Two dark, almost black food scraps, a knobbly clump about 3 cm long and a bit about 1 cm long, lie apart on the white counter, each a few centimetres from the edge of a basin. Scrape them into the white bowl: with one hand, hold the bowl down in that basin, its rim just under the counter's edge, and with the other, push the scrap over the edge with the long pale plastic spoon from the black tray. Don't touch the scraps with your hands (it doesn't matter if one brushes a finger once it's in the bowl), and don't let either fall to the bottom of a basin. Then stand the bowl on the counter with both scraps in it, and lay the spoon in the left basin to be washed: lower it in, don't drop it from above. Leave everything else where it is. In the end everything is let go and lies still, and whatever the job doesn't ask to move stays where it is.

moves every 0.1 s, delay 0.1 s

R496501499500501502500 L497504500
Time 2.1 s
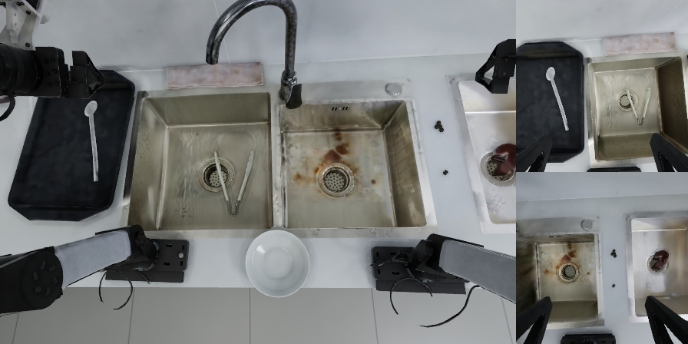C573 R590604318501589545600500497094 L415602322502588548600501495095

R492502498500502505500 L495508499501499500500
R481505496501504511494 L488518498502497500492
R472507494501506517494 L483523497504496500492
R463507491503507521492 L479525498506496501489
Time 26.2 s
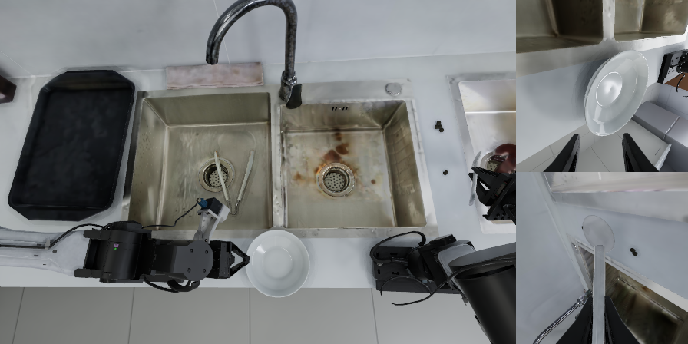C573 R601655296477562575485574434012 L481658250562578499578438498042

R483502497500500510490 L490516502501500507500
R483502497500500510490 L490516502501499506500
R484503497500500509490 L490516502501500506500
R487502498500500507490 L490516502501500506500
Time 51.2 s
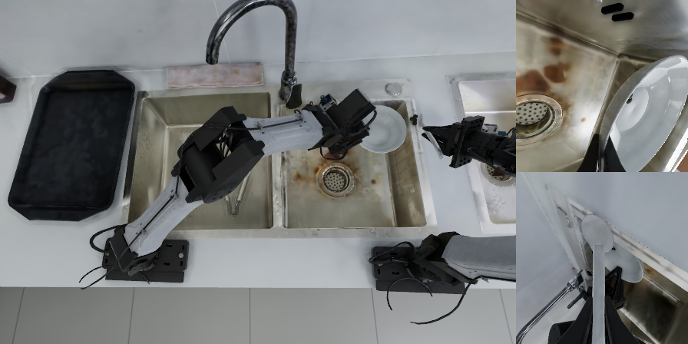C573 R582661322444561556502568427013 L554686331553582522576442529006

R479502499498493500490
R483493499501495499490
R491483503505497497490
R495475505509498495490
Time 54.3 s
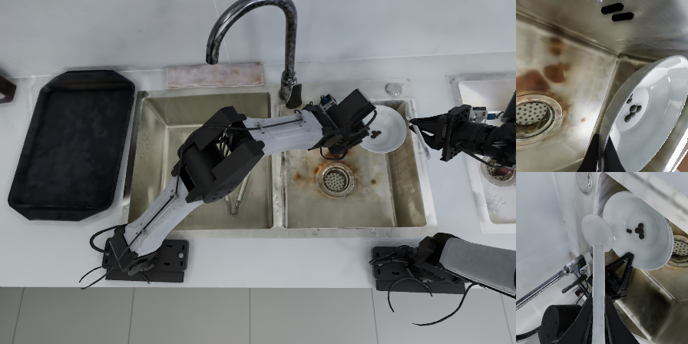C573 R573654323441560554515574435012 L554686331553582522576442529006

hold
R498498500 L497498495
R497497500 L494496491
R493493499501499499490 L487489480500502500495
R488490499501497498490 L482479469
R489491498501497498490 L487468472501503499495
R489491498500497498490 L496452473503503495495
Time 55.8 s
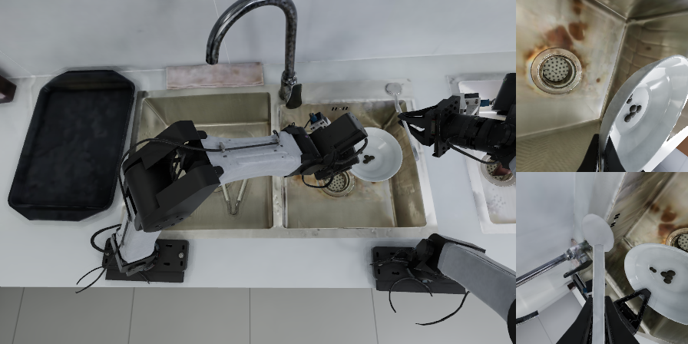C573 R562644322440560553527577442012 L543672307553583517580444523006

R470486492502495494490 L466473467501502500495
R481493495501498496490 L473483478
R480493494501498495490 L472487478501501502495
R475491493502497494490 L469489477
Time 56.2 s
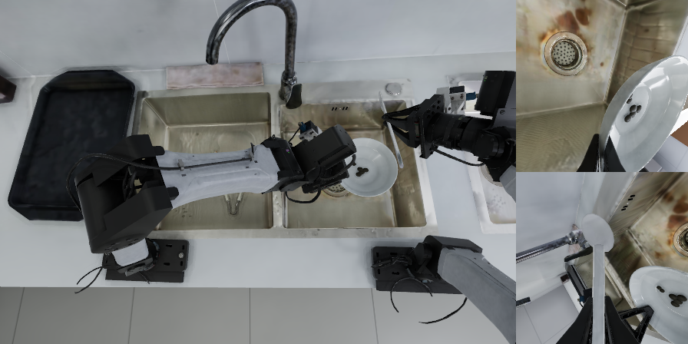C573 R553639319440561551535578448012 L536665298554582516580443520006

R466487491503495493490 L462488471501502502495
R476489494503497494490 L470487476
R478491497503499494490 L471486477
R475493496503499493490 L468489476501501501495
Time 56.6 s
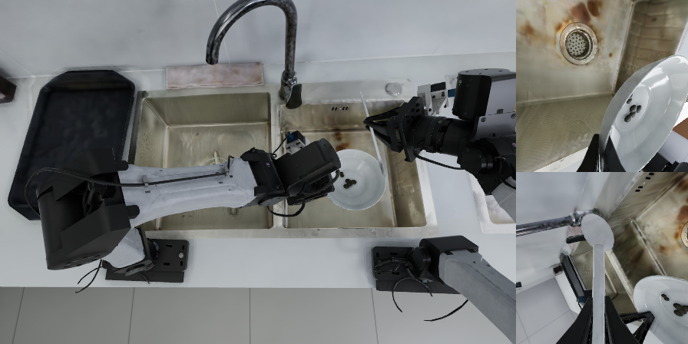C573 R542634315439562548544578455012 L528662290554583515581444518006

R465491494504496492490 L460492471501502502495
R476490499504498494490 L469493477
R477493502505500493490 L470495478
R474497502505500492490 L467499476501500502495
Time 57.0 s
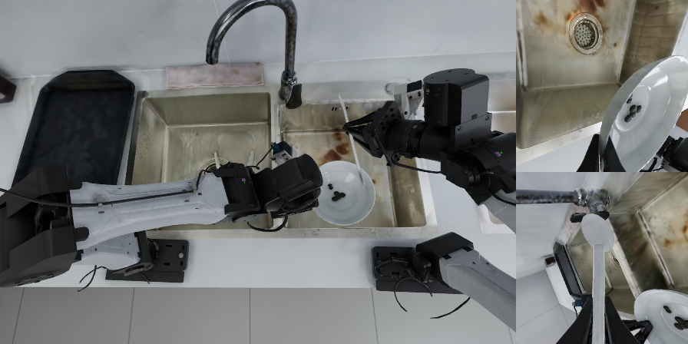C573 R532632311439565545552576461012 L520658282555582514581443515006

R463498499506497491490 L459502471501501503495
R474498504505499494490 L467501478501501503495
R474498509507500494490 L468502479
R470499509508500494490 L466505478501500503495
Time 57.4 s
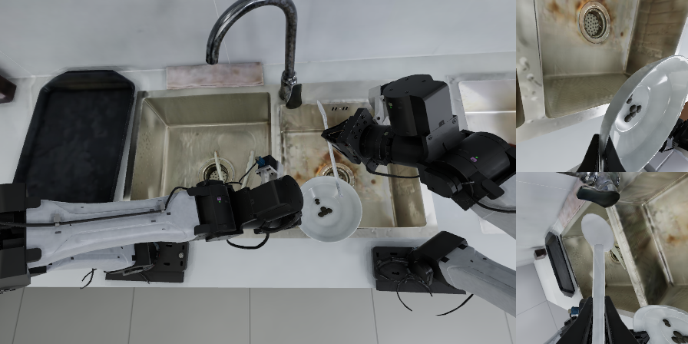C573 R522631307440568543560573468012 L512657274555582512582444512006

R459500506508497493490 L458509472501501504495
R469499508507498495490 L466507480501500503495
R471501512508499496490 L467508481501499503495
R468505513509498495490 L465511480501499504495
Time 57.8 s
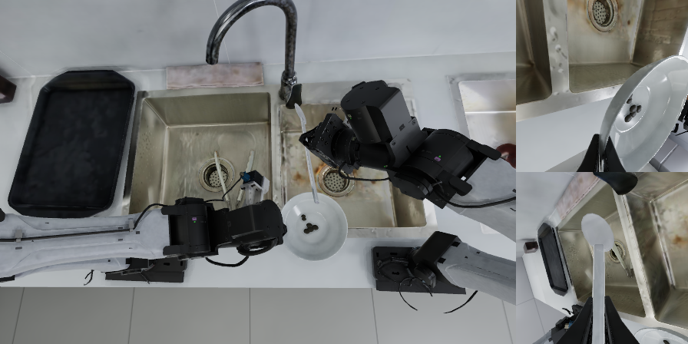C573 R511632305442570542567570475012 L504657265556582510582444509006

R459508511509496494490 L458514474501500504495
R468506510508497496490 L466512483501499504495
R470507514509497496490 L469515487502498504495
R469511516510496495490 L471519489502497504495
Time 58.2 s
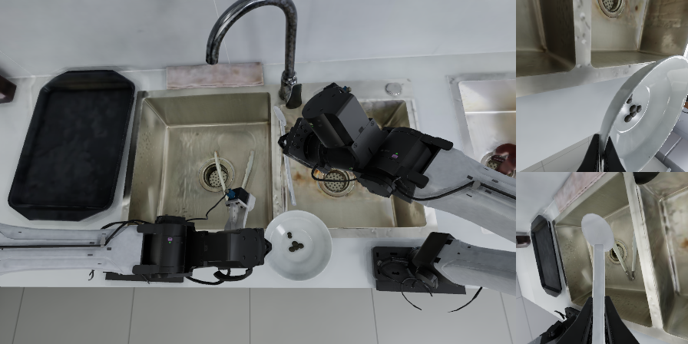C573 R501636306444572541572567482012 L496658256556583508582444506006

R460516517510494493490 L466524485503498504495
R468514513509495495490 L472519489502498504495
R469513514509495495490 L479518496502497503495
R467514515510494495490 L483519501503496502495
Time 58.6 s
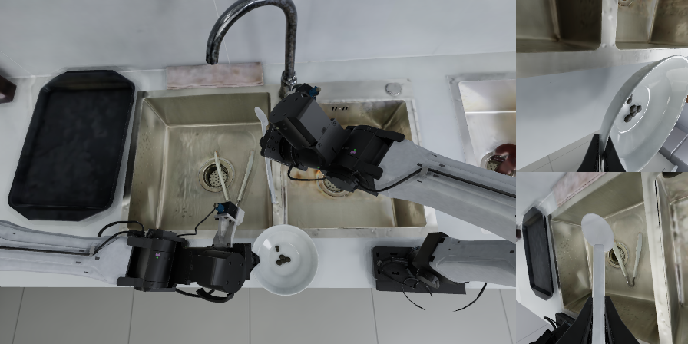C573 R491641308446574541577563489012 L489663250554584506584445504006

R459518517511492494490 L483523500503496502495
R468517513509494495490 L486518500503497501495
R471519513509494495490 L492513503502497500495
R469519515509494494490 L496511506503496499495
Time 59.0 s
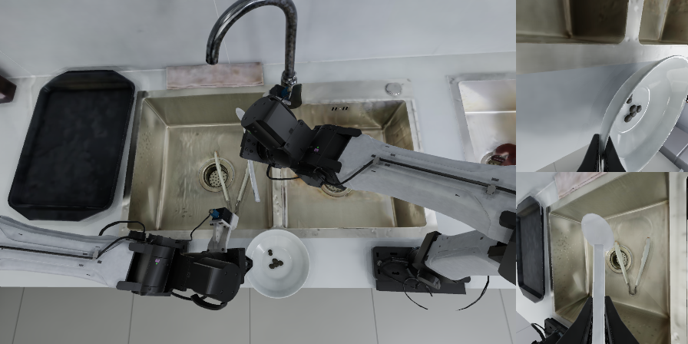C573 R482647310447574541581559498012 L486668248552585507585447504006

R462524517510492494490 L495513506503497500495
R470521513509493494490 L494513506503497501495
R473524512508493494490 L493512506503498501495
R471524514509493494490 L494510506503498501495
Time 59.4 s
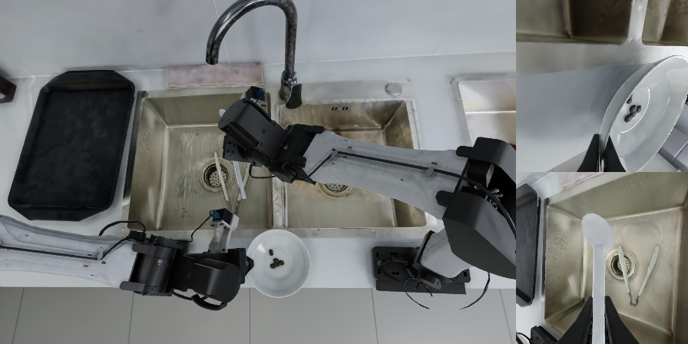C573 R473653313448575541584554507012 L486669248553584507584446505006

R464528517510492493490 L493511506503498501495
R473526512508494494490 L493511506503498502495
R474528511508493493490 L492511506503498502495
R473528512508493493490 L492511506503498502495
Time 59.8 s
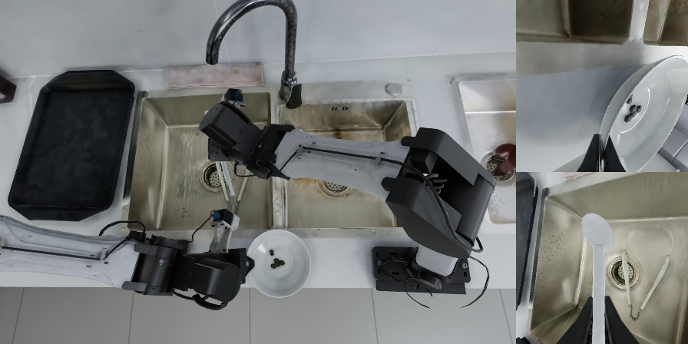C573 R464660316449576541586549516012 L486670248554584507584446505006

R466531516509492492490 L492511506503498501495
R475529511508493493490 L492510506503498502495
R478533509507493492490 L492510506503498502495
R478536509507493491490 L493510506503498502495
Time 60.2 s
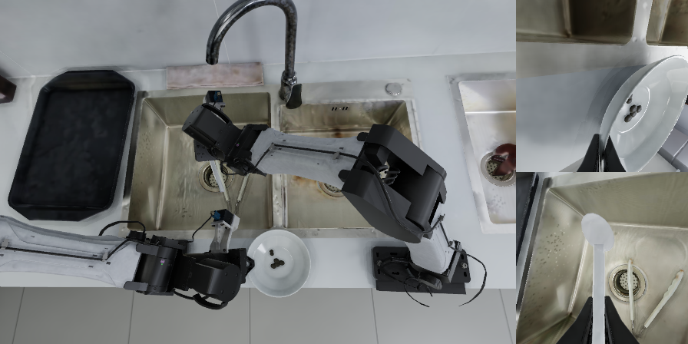C573 R455667319450576541586544525012 L486671248554584507584446505006

R471540512508492491490 L493510506503498502495
R480536507507493491490 L492510506503498502495
R485541504506493490490 L491510506503498502495
R485543504506493489490 L491511506503498502495
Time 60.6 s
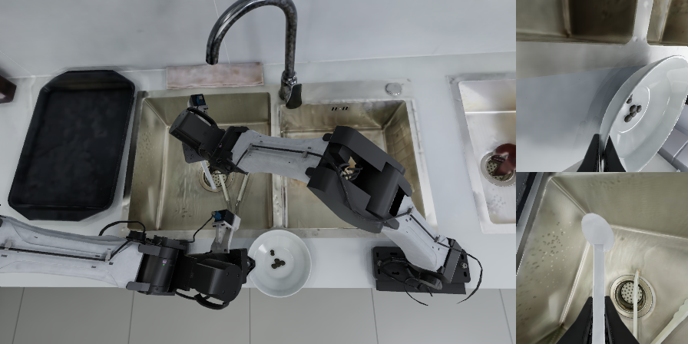C573 R446674322450576542586538534012 L487671248554584507584446505006

R478548507507492489490 L491511506503498502495
R486543504506493490490 L491511506503498502495
R490547502505494490490 L490511506503498502495
R490548503505494490490 L489511507503498503495
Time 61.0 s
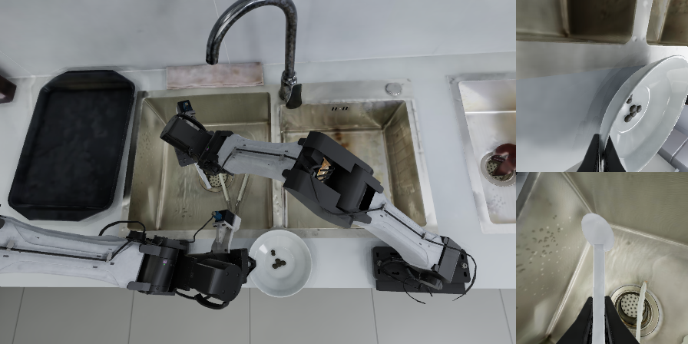C573 R439683324451576542585531542012 L487672248555583507583445505006

R485548506506494491490 L489511506503498503495
R488554504505496491490 L490509506503498503495
R494555501503497492490 L491508506503498503495
R497552500502498493490 L492507506503498503495
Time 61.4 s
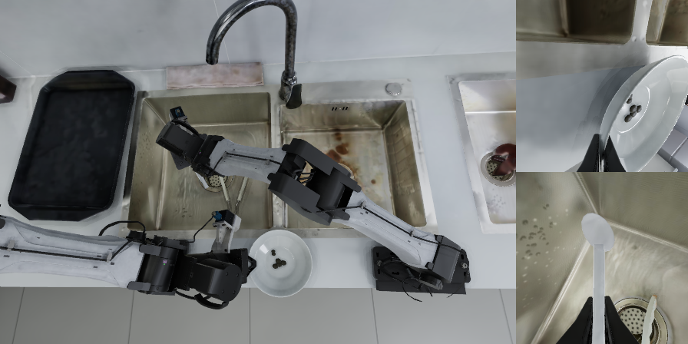C573 R433693326452576543584526547012 L487672248555583507583444505006

R501541499502499494490 L492507506503498502495
R502535500502499495490 L492507506503498503495
R501531500502500496490 L492507506503498503495
R500531500502500496490 L492507506503498503495
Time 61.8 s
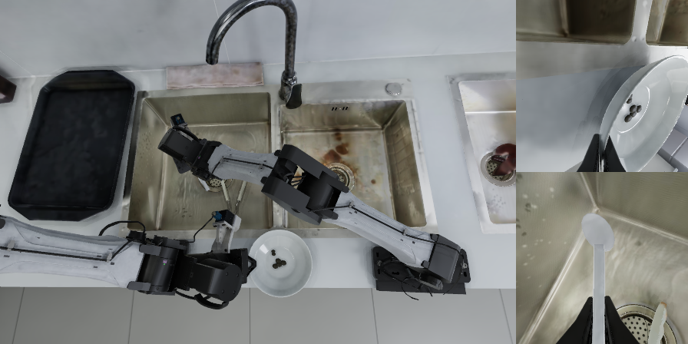C573 R431701327453577543584524549012 L487672248555583507583444505006

R502532499501500496490 L492507506503498503495
R504533497501500495490 L492507506503498502495
R505531497501500495490 L492507505503498502495
R504530498501500495490 L492507504502499503495
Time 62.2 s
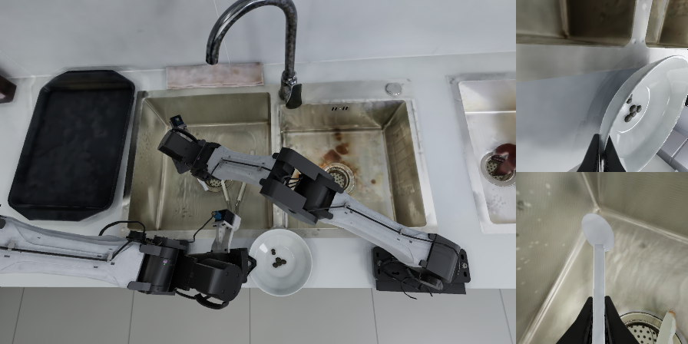C573 R430704327453577543584524549012 L487672248555583508583444505006

R504529498501500496490 L493507503502499503495
R505529498501500496490 L493507503
R507528497501500495490 L493507503501499503495
R506525497501500496490 L492507503
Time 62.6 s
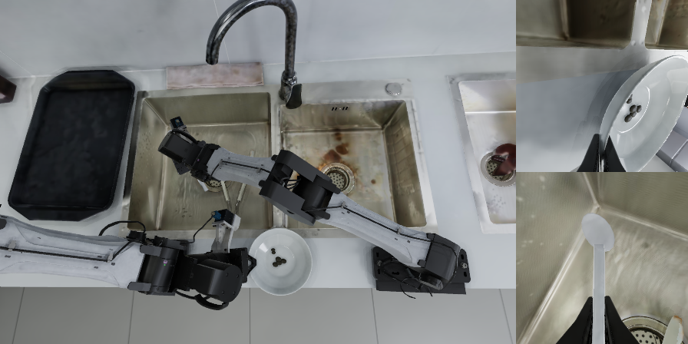C573 R429707327453577543584524549012 L487672249555583509583444506006

R506522497501500496490 L492507503501500503495
R506520497501500496490 L492506503501500503495
R506521497501500496490 L492507503501500503495
R506520498501500496490 L492507502501500503495
R506520498501500496490 L492507502
R506521497501500496490 L492507502501500503495
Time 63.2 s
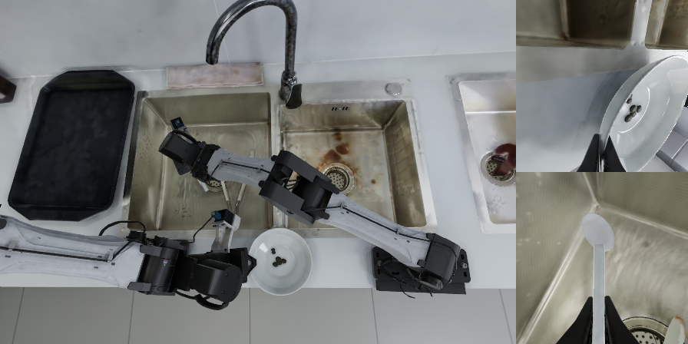C573 R429707328453577543584524549012 L487672249555583509583444506006

R506522497501500496490 L492507503501500503495
R507522497501500496490 L492507503501500503495
R507522497501500496490 L492507503501500503495
R507523497501500496490 L492506502
R507522497501500496490 L492506502
R500500500500500500490 L500500500500500500495
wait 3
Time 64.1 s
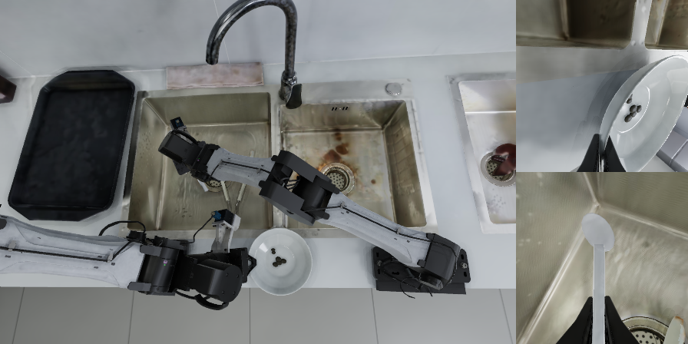C573 R429707327453577543584524549012 L487672249555583509583444506006

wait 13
R501505500 L500500500500500500537
R502511499500500499490 L500500500500500500537
R505522497500500497490 L499501500500500500526
R508533495500500495490 L498502500
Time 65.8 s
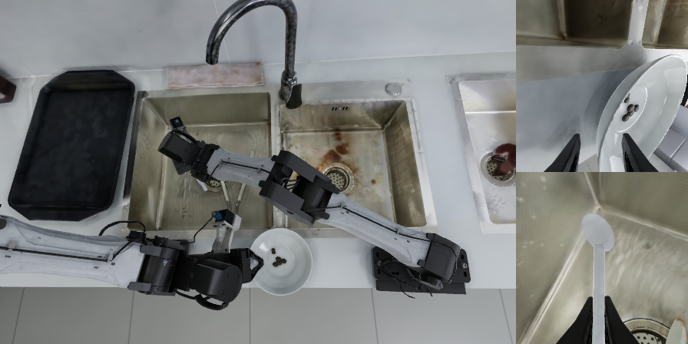C573 R428707328452576543584525549012 L488671248556582509582443506041

R510542494500500494490 L497502500
R512549492500499493490 L497502501
R512544492500499493490 L494499501
R509534495500499495490 L491495501501500503500
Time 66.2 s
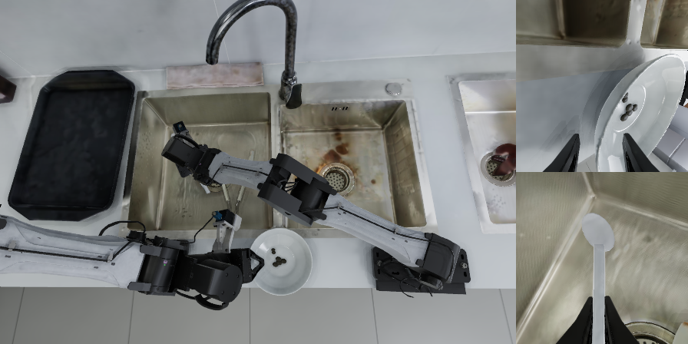C573 R430714327454578543584522549012 L488671248557582509582443506042

R505523497500499496490 L483486501501500504500
R503518499 L477480501502500506500
R505518498 L474473501501500506500
R509524496500499496490 L472474502502499507500
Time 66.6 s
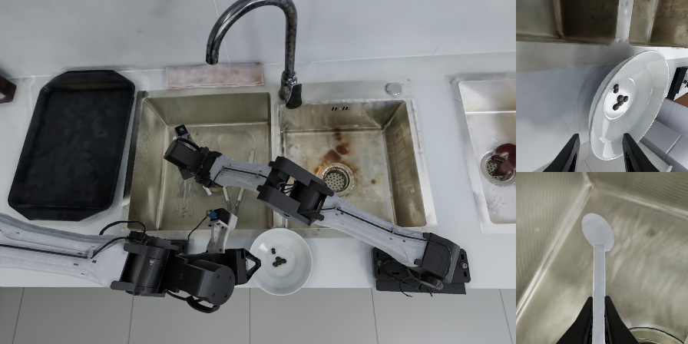C573 R429717327454577544584522549012 L486664248559580508580441506042

R510526495499499495490 L474486503502499508500
R511526495499499495490 L480490503502499506500
R511526494499500495490 L487491503501499504500
R510524495499500495490 L493488501500499501500
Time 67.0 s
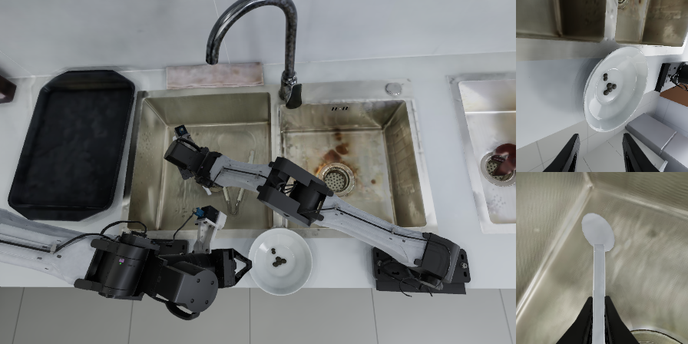C573 R429718327454577544584522550012 L482656248559580508580440506042

R510523495499500495490 L497486500500500499500
R510523495499499495490 L497488500500500499500
R509522495499499496490 L497491500
R507517496499499496490 L499489499500500498500
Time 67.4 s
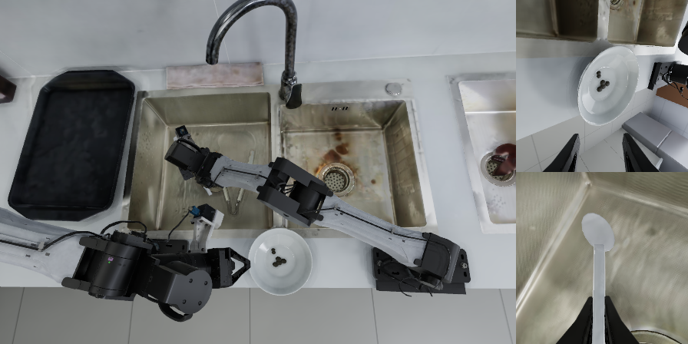C573 R429718327454577544584522549012 L482652248562578508578438507042

R506513497499499497490 L501485499499500497500
R506513496499499497490 L500488499
R506514496499499497490 L499492500
R506514496499499497490 L497498500
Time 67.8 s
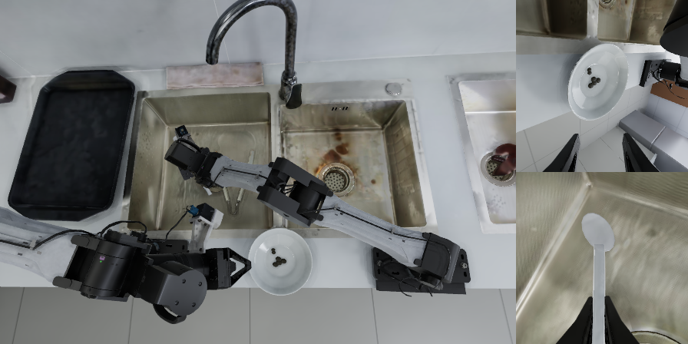C573 R429718327454577544584522549012 L483648247565576507575435507042

R506514496499499497490 L496500500
R506514496499499496490 L497500500
R506514496499499497490 L497500500
R506514496499499497490 L497500500
R507514496499500497490 L497500500
R507514496499500497490 L497500500
R507515496499500496490 L497499500
R507515496499500496490 L498499500
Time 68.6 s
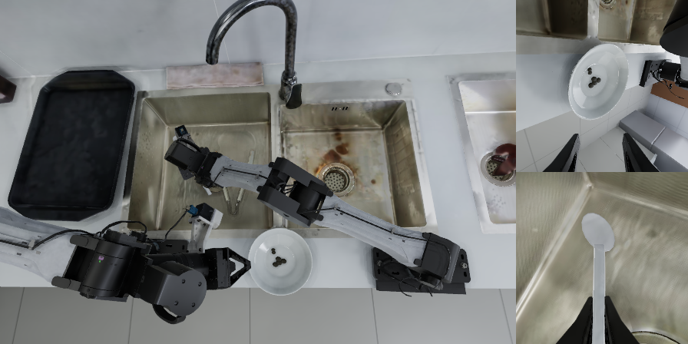C573 R429718327454577544584522550012 L483648247564576507576435507042

R507515496499500496490
R507515496499500496490
R507515496499500496490
R507514495499499496490
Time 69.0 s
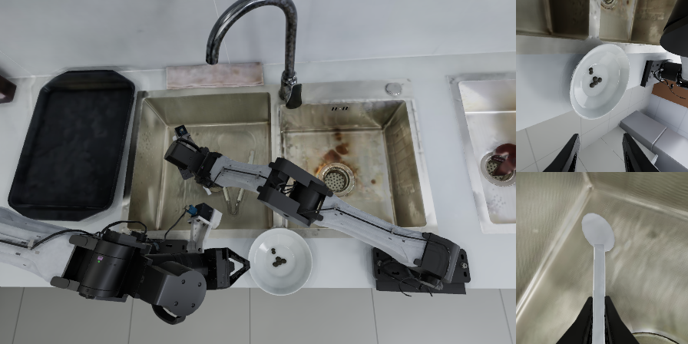C573 R429718327454577545584522550012 L483648247564577507576436507042

R506510496499499497490
R504505498
R504505498
R504505498
R504505498
R501500500499500500490
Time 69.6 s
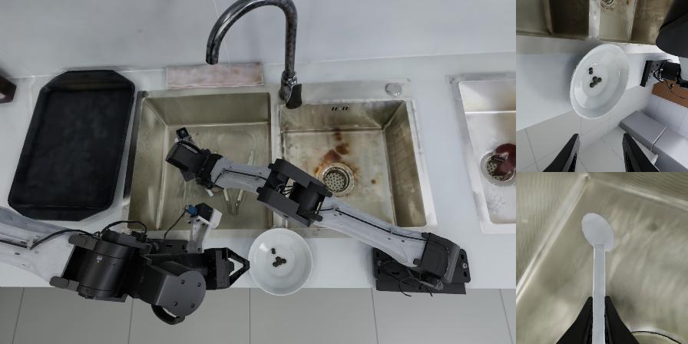C573 R430720327455577544584520550012 L483648247564577507576436507042

R499496501500500501490
R499496500500500500519
R499496500500500500519
R499496500500500501516
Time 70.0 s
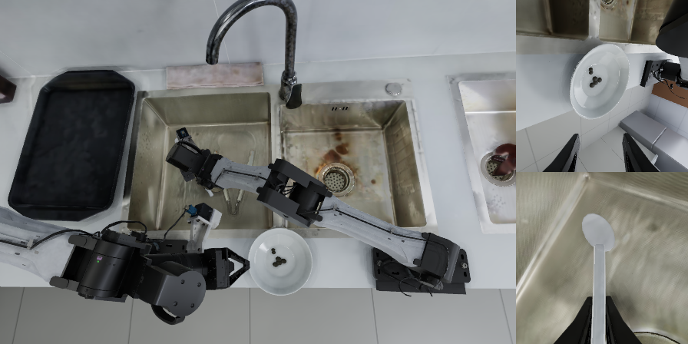C573 R430720327455577545584520550022 L483648247564577507576436507042

R499496501
R499496500
R499495501
R498488501
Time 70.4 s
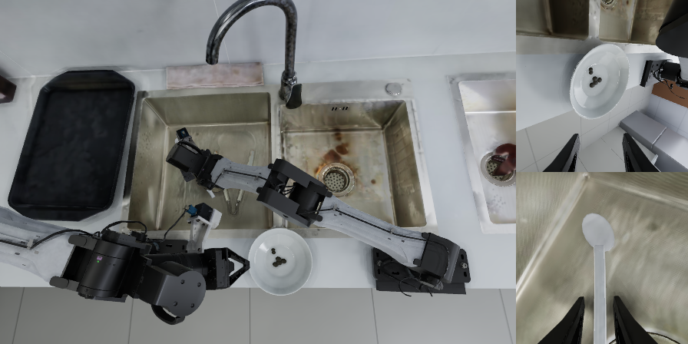C573 R430721327455577545584520550030 L483648247564577507576436507042

R496482502
R493464503501500504500
R490446505502500505500
R493428503502500506500
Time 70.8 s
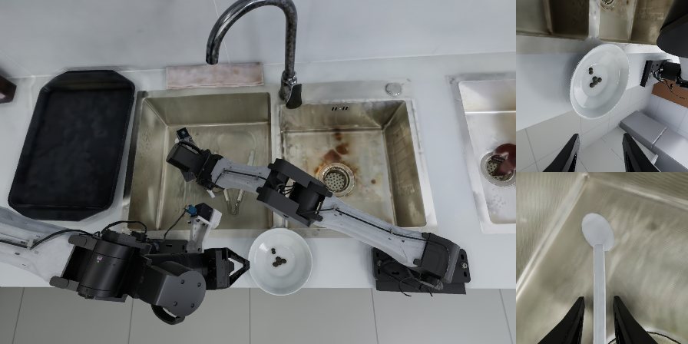C573 R431720326456578544584520550030 L483648247564577507576436507042

R488430506503500507500
R491422505503500508500
R498422501502500507500
R512423494501500503500
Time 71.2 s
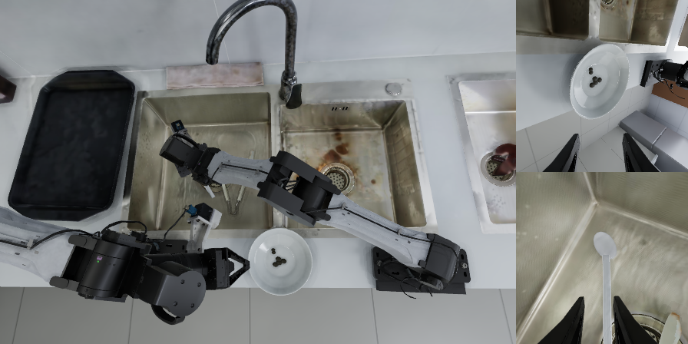C573 R431707326454577545584521550030 L483648247564577507576436507042

R514417493501500503500
R514413493501500503500
R515416493
R519423491500500501500
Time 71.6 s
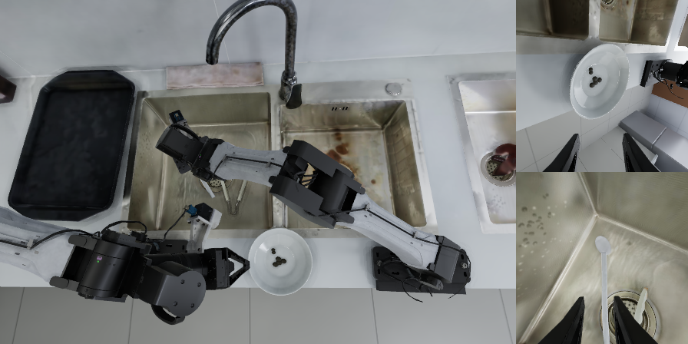C573 R436687324455577545584520550030 L483648247564577507576436507042

R518441492
R514455493
R510472495
R507482497
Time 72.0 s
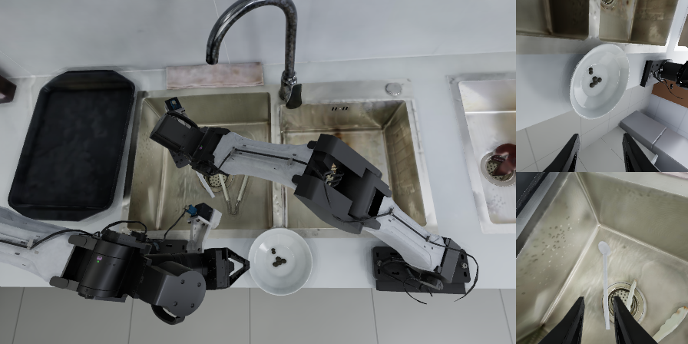C573 R440672322455577545584521550030 L483648247564577507576436507042

R504484498
R502481499
R501480500
R500480500
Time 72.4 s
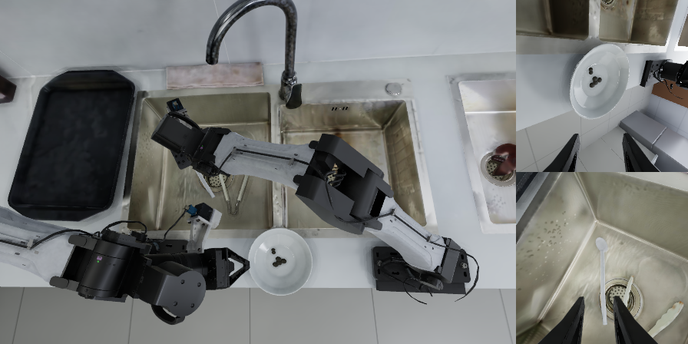C573 R442673321456579544585519550030 L483648247564577507576436507042

R500479500
R500479500
R500479500
R500479500
R500479500
R500479500
R500479500
R500500500500500500500
R500500500
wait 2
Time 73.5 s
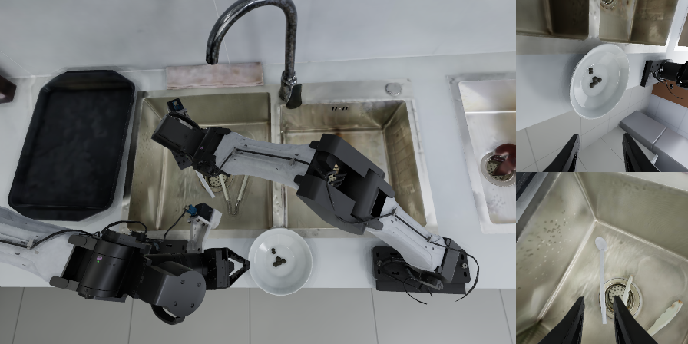C573 R442673321456579544585519550030 L483648247564577507576436507042

hold
hold
hold
hold
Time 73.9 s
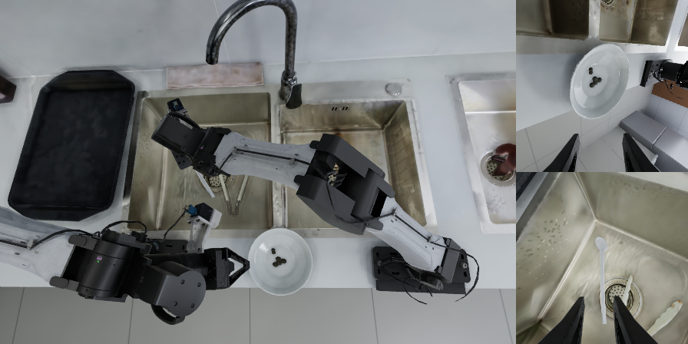C573 R442673321456579544585519550030 L483648247564577507576436507042

hold
hold
hold
hold
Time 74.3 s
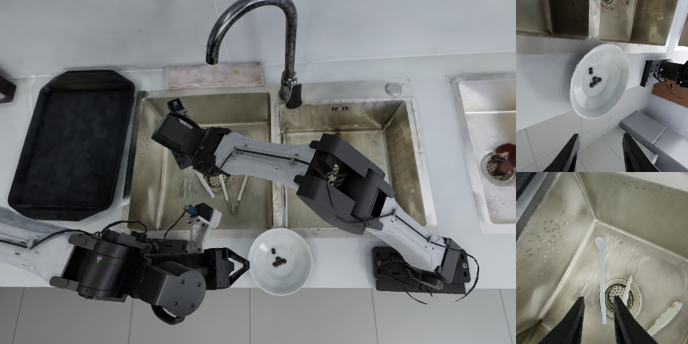C573 R442673321456579544585519550030 L483648247564577507576436507042

hold
hold
